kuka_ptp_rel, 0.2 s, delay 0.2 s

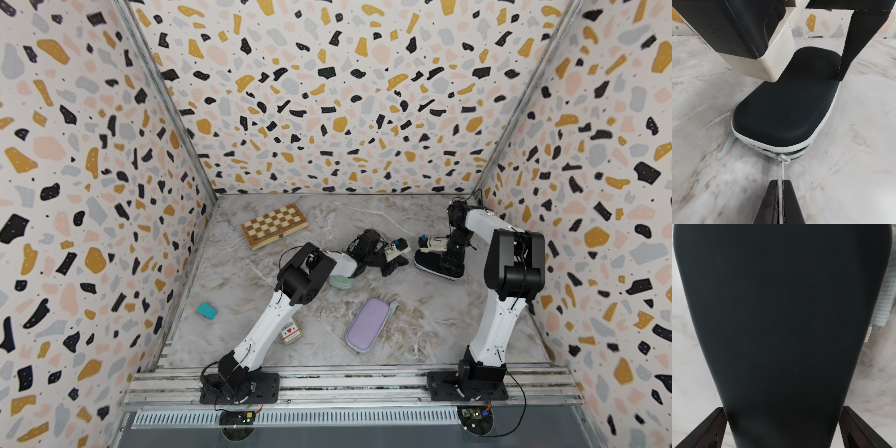R joints -5 118 86 -61 2 -73, 369 -344 45, -5 -3 -100, 93 -38 -4, 76. L joints -44 148 96 26 39 17, 387 -202 25, 10 -94 -33, -99 -11 1, 2. Camera -145 62 870, 64 -2 -77, -1 -100 1

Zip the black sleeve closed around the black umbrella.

R: PTP_REL {A1 -0.07, A2 0.01, A3 0.01, A4 0.27, A5 0.26, A6 -7.96}
R: GRIP(36.2)
L: PTP_REL {A1 0.15, A2 0.35, A3 1.29, A4 -2.12, A5 2.08, A6 1.97}
L: GRIP(0.0)
